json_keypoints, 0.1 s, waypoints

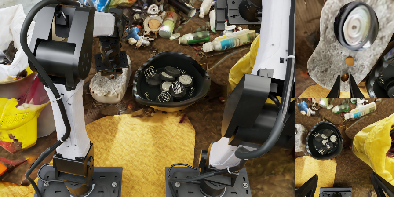R 272 -217 362, 47 -1 -88, 1 -100 1, 92. L 365 116 93, 17 6 -98, 24 -97 -2, 14. Camera -250 -2 754, 62 0 -79, 0 -100 1
{"right": {"points": [216.2, -216.7, 467.6, 271.7, -161.6, 360.8, 272.9, -273.4, 362.3]}, "left": {"points": [344.4, 108.5, 211.0, 369.2, 99.1, 92.7, 361.2, 132.3, 93.3]}}

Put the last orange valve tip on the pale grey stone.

{"right": {"points": [216.1, -216.6, 467.8, 271.8, -161.5, 361.1, 272.9, -273.3, 362.6]}, "left": {"points": [344.1, 112.1, 212.4, 369.0, 104.9, 94.4, 362.5, 131.1, 94.6]}}
